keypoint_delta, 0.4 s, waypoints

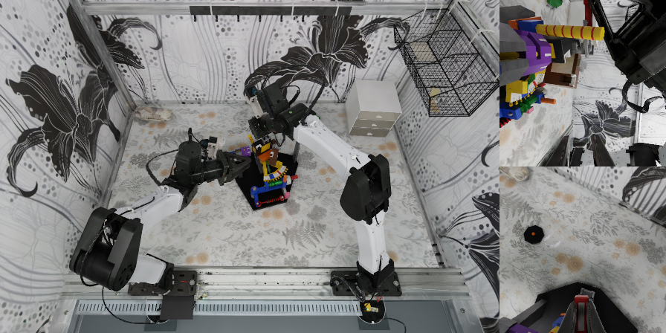R 19 702 585, -34 75 56, 85 0 52, 11. L -17 701 435, 90 23 37, 22 -97 8, 19. Camera 903, -1 86 52, 100 1 0

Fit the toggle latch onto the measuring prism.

R500501499510499506491499495 L500500500501495500499504500
